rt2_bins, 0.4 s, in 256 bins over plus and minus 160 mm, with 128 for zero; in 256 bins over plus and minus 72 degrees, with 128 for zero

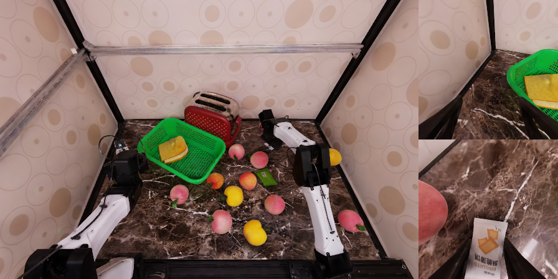R 568 -283 19, 33 -42 -85, -78 -63 1, 50. L 360 389 177, 77 48 -42, 47 -87 -14, 91. Camera -54 62 800, 64 0 -77, 0 -100 0

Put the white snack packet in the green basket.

0 90 169 194 128 127 148 122 128 128 128 128 128 128 0
